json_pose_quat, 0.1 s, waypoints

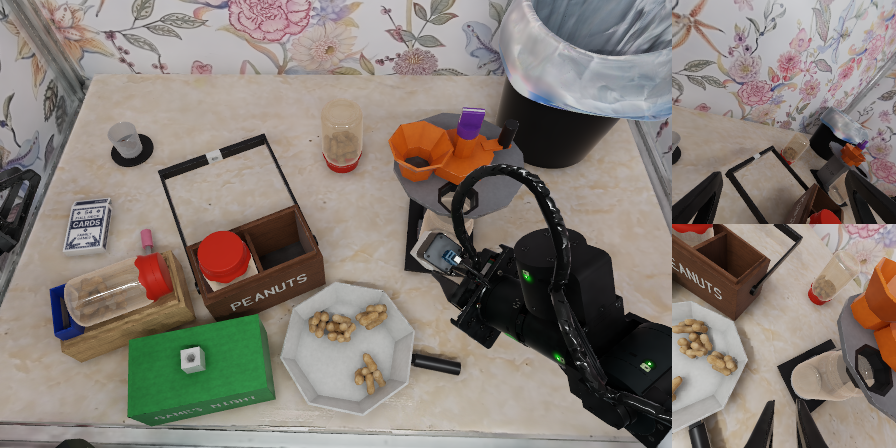R 251 -118 176, 64 49 -60, 76 -56 35, 18. L 323 392 261, 86 -51 7, -46 -70 55, 92. Camera 3 -1 710, 51 3 -86, 3 -100 -2
{"right": {"position": [0.251, -0.118, 0.176], "rotation": [0.046, -0.761, -0.469, -0.446], "gripper": 0.018}, "left": {"position": [0.323, 0.392, 0.261], "rotation": [0.387, 0.682, 0.017, 0.621], "gripper": 0.092}}

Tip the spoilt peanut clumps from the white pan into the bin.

{"right": {"position": [0.208, -0.101, 0.154], "rotation": [0.107, -0.645, -0.606, -0.453]}, "left": {"rotation": [0.381, 0.684, 0.016, 0.622], "gripper": 0.091}}
